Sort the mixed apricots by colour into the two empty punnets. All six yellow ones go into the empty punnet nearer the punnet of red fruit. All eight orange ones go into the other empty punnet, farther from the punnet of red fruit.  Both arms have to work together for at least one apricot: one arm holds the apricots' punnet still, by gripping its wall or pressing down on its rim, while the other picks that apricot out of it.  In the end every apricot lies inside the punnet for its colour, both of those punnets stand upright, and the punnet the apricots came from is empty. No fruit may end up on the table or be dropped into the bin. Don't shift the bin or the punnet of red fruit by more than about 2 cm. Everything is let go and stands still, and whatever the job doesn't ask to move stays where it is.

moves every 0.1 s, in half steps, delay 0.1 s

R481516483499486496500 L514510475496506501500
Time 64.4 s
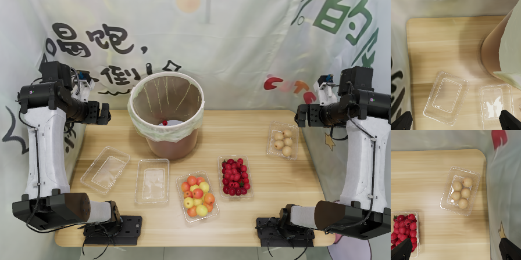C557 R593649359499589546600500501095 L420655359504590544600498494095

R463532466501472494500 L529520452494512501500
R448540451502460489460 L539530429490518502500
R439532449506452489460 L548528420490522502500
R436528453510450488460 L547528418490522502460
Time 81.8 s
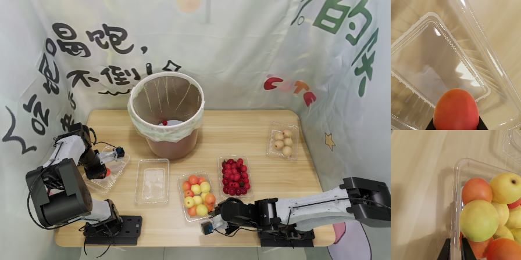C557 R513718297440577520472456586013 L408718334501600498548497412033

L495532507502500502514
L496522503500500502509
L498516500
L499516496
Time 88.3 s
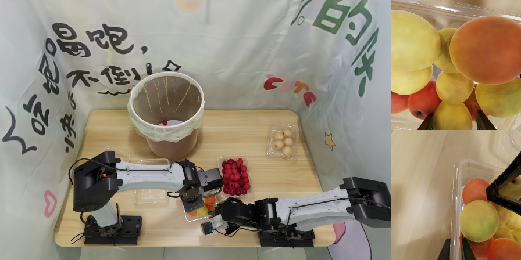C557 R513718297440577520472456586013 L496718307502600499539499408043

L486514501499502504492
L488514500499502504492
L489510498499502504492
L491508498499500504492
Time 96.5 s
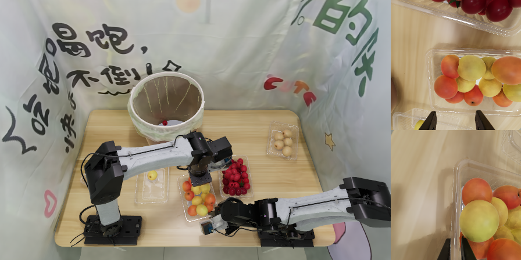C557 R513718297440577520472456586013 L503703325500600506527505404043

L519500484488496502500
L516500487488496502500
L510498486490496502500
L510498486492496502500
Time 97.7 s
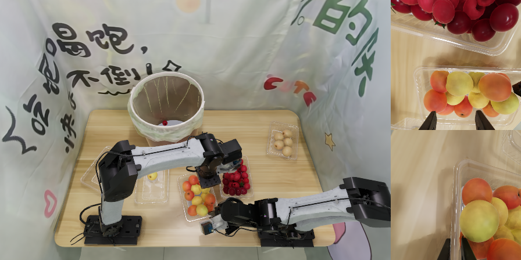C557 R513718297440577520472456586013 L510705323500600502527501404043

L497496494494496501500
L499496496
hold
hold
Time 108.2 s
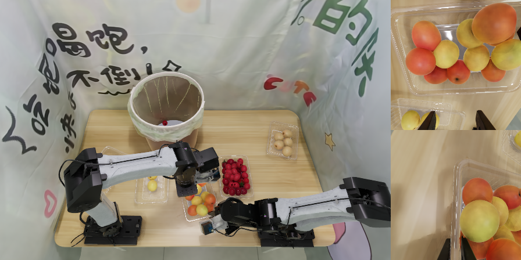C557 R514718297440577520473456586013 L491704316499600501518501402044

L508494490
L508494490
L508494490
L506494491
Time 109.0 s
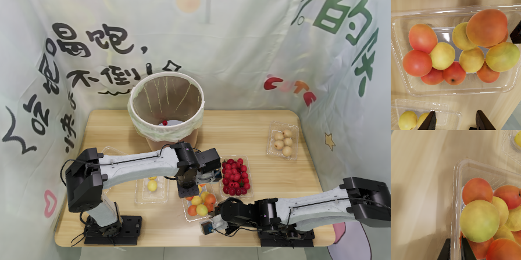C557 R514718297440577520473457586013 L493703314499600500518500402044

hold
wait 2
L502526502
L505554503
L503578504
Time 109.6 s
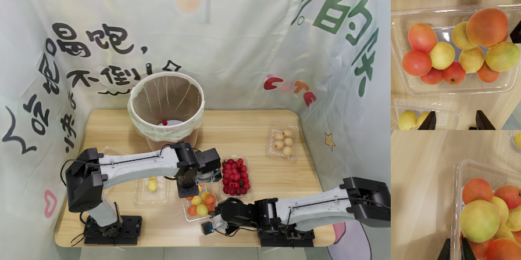C557 R514718297440577520473457586013 L493704314499600500518500402044

L500590502
L507582505
L511574506503500493500
L513558506502500491500
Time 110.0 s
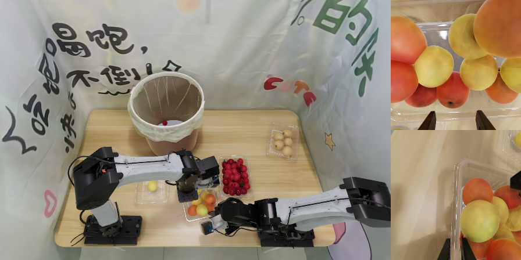C557 R514718297440577520473457586013 L491717314496600498518499402044

L509546504503500493500
L507528507503500495495
L503522506502500498495
L499516504502500500492
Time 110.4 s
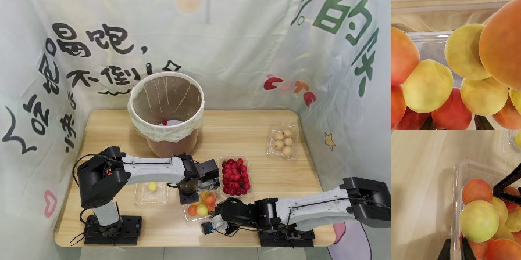C557 R513718297440577520473456586013 L493722314499600498518498402041

L497512505502500500492
L494512503502500500492
L493510503502500502492
L492508502502500502495
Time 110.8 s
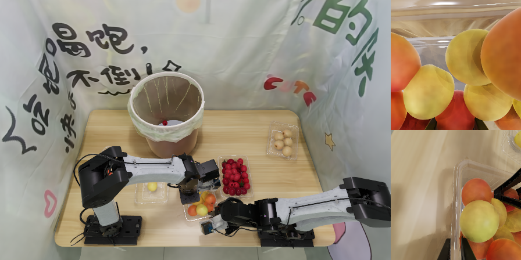C557 R513718297440577520473456586013 L494723314500600499518499402033

L492508502500500502495
L494494499500500502506
L498480498
L496432499
L494382499
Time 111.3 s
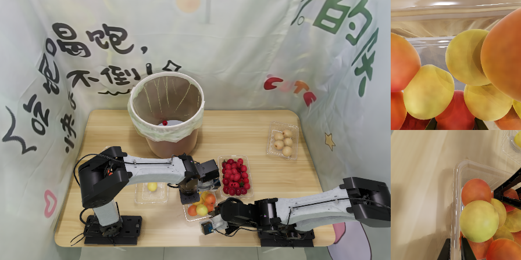C557 R513718297440577520473456586013 L494723314499600498518499402033

L486374501
L469386500
L423414492
L395424492497500507500
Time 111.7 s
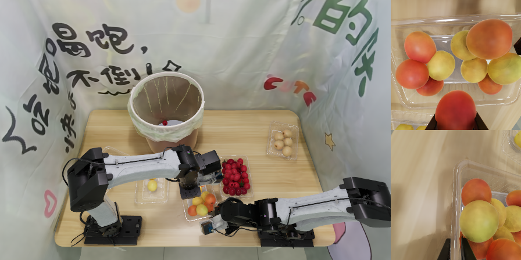C557 R513718297440577520473456586013 L494707314502600499518499402033

L387434495
L387446495
L393472496499504506500
L396488500497506507500
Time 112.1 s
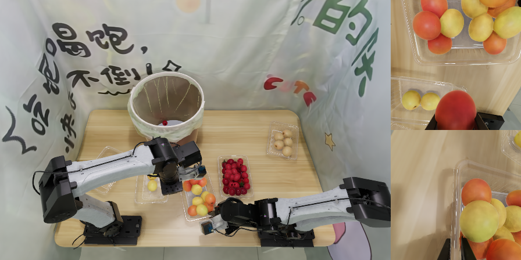C557 R513718297440577520473456586013 L479697315502600500521499402033

L397500506499506506500
L402500509498508502500
L407502514500510502500
L409502515500510502500
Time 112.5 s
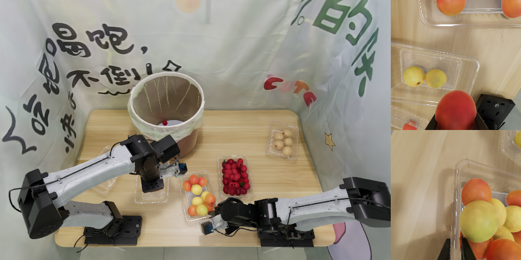C557 R513718297440577520473456586013 L463698317500600499523499403033

L412504521500512502500
L413504523500514502500
L415504526500514500500
L418504530502516500500
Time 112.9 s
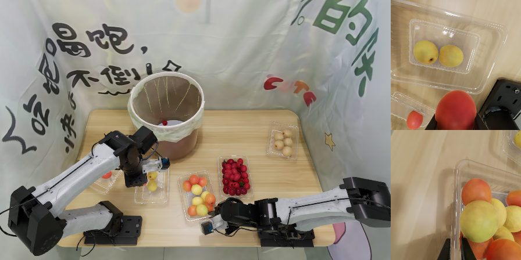C557 R513718297440577520473456586013 L449699322500600498525498403033

L421504534502518500500
L426504539502520500500
L431506546502520500500
L435508551502518500500
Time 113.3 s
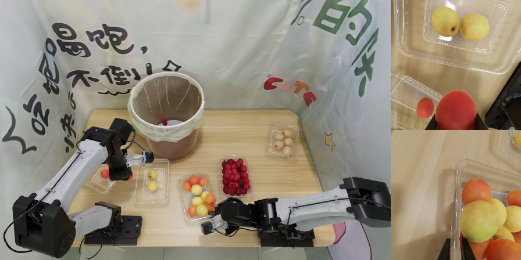C557 R513718297440577520473456586013 L435701327500600497526497403033

L436504559506518499500
L437498565508516500500
L457490553510516500500
L462490548508514500500
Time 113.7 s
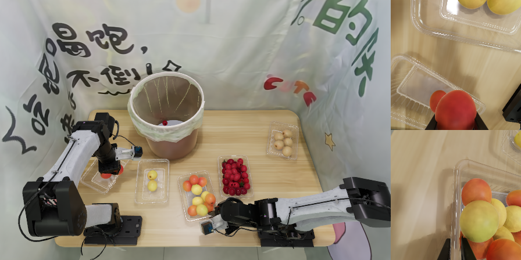C557 R513718297440577520473456586013 L424704334500600495524495403033

L463490542508512500500
L461492542506508501500
L470492534506506501500
L475490529506506501500
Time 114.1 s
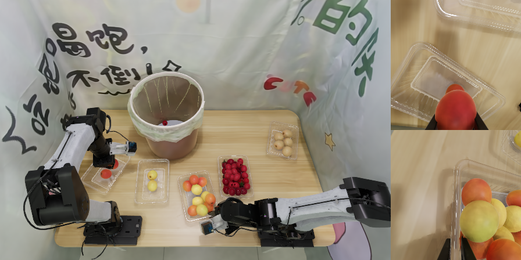C557 R513718297440577520473456586013 L419705340501600496521496402033

L476490525506506501500
L478490523504504501500
L479490520
L481490518
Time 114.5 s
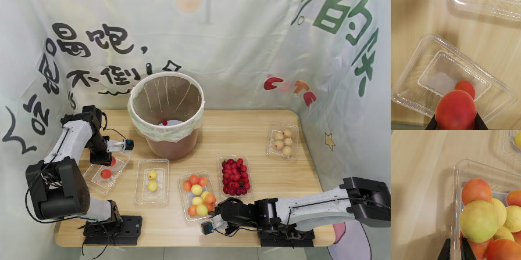C557 R513718297440577520473456586013 L416705343500600497520497402033

L481490518
L481490518
L483488516
L488488512
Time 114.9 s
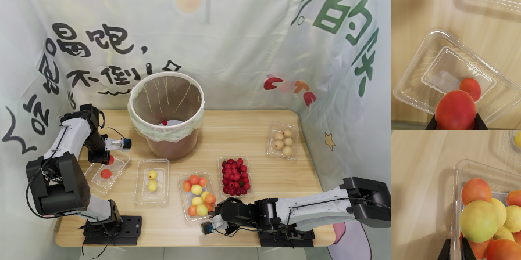C557 R513718297440577520473456586013 L413706345501600497519497402033

L491488508
L493488507
L495488505
L495488505
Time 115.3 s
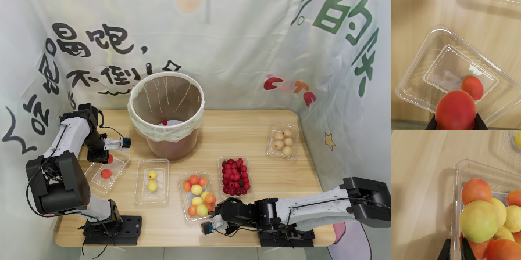C557 R513718297440577520473456586013 L413706345500600497519497402033

L495490505
L498492500
L500496498
L501498496
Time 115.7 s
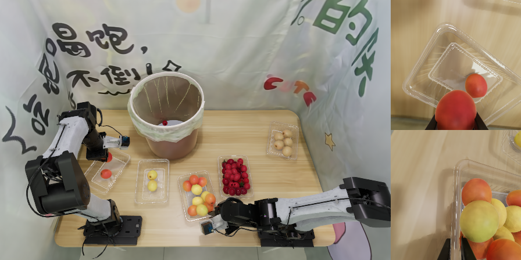C557 R513718297440577520473456586013 L412705347500600499518499402033

L501498496
hold
hold
hold
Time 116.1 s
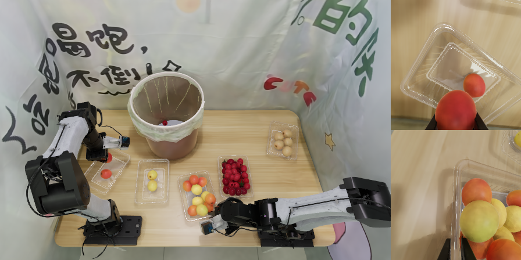C557 R513718297440577520473456586013 L412704346500600498518498402033

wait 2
L498522498502484500500
L495546497502468500500
L495568495500452500500
L497580496500444500500
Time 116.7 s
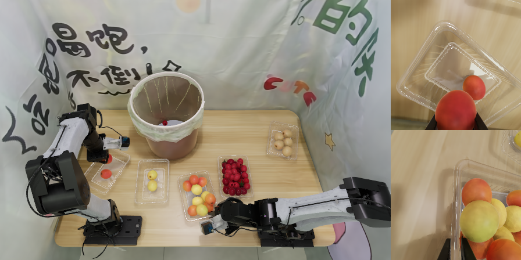C557 R513718297440577520473456586013 L412707345500600498525498403033

L497574507502456502500
L498568509504468501500
L496554511506480501500
L498546509504488501500
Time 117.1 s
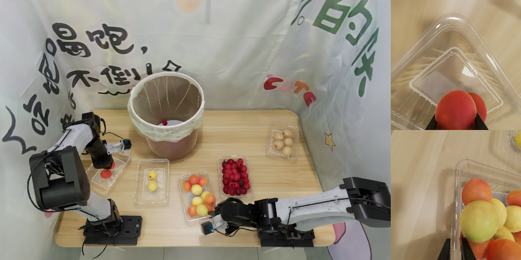C557 R513718297440577520473456586013 L412717344500600497543497410033

L498532509504492499514
L499524504502494500509
L500516500
L503516495
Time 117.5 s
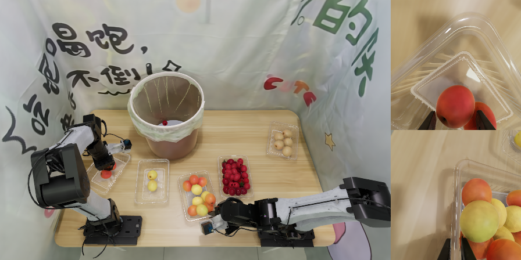C557 R513718297440577520473456586013 L411720346500600499545500411043

L503516493
L503516493
L503512495
L506462497
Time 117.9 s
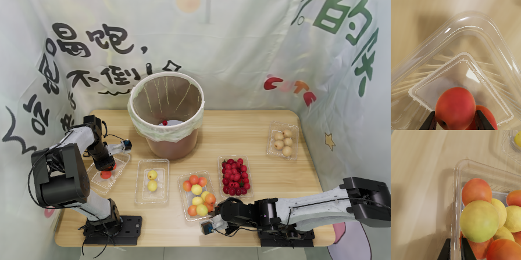C557 R513718297440577520473456586013 L412721345500600499546499411043

L507412497
L525398481500494500510
L542404463502486500510
L561434435495480497506
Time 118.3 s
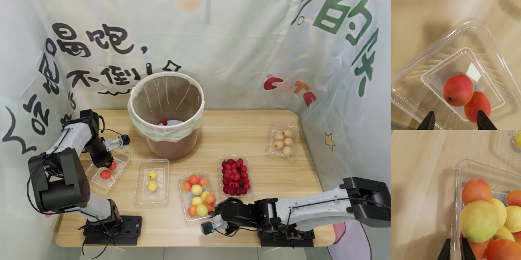C557 R513718297440577520473456586013 L412712346499600501549502413049

L565454424491476496500
L564464422491472496500
L566466422491470496500
L565464424493468497500
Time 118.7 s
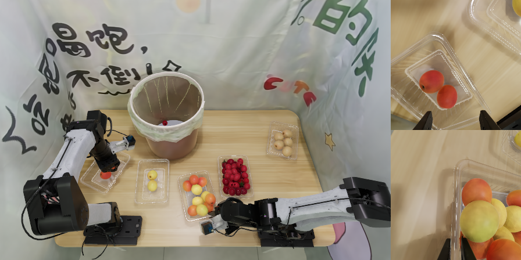C557 R513718297440577520473456586013 L422704337500600501557501418052

L563464427493468497500
L563466427493466495500
L564468429491464496500
L568476430491460496500
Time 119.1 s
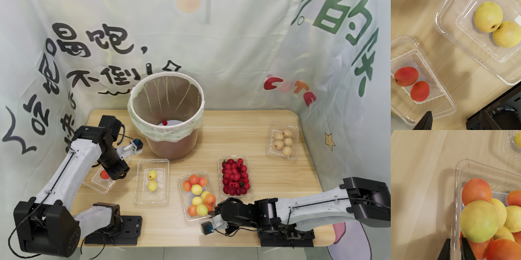C557 R513718297440577520473456586013 L433699328500600501566500425052

L569480434493458497500
L571486437495456497500
L570492442497454496500
L571498448497450496500
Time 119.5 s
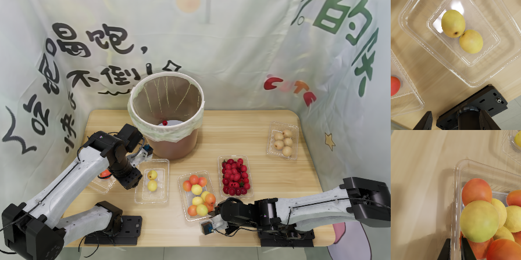C557 R513718297440577520473456586013 L445696318501600499574498433052

L572504451498448498500
L576506461500444498500
L581508468499442496500
L586508481501440496500
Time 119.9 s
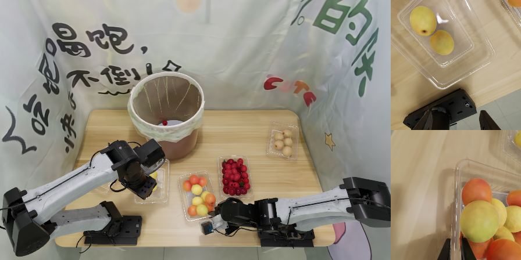C557 R513718297440577520473456586013 L458698310501600497585498447052

L592504490503440493500
L600498503506440491500
L604496511508440488500
L604496523506442489500
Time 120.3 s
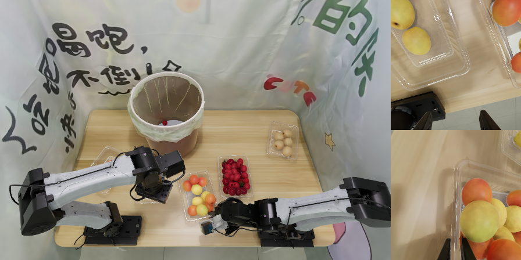C557 R513718297440577520473456586013 L471701307500600496596499471052

L600498532506442489500
L597498540506444489500
L592498541506448491500
L567494532506464491500
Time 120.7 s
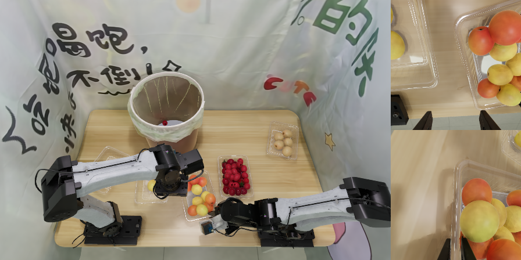C557 R513718297440577520473456586013 L485702312503600497600497498052

L557494532507468493500
L547492532505472495500
L547494534505474495500
L541494531506478497500
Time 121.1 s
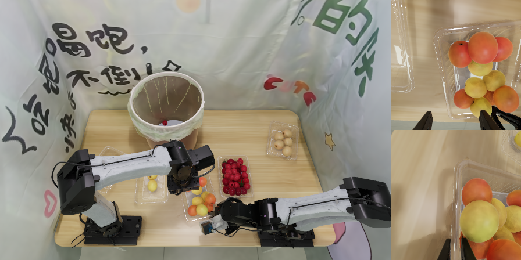C557 R513718297440577520473456586013 L494703316505600499599495515052

L531494525506482497500
L528492521506486497500
L526492519506488497500
L524492518506490499500
